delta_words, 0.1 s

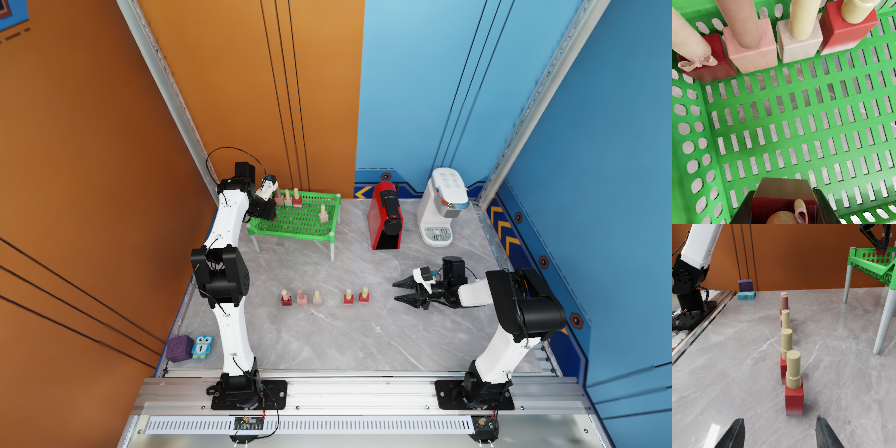R 187 796 388, -100 8 1, 1 3 100, 42. L -236 718 644, 19 88 43, 93 -2 -37, 32. Camera 892, 0 77 64, 100 1 0

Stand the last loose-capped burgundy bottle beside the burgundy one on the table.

R right 0 tipaway 0 close 1 L left 3 up 34 near 42 tipaway 3 ccw 6 close 32
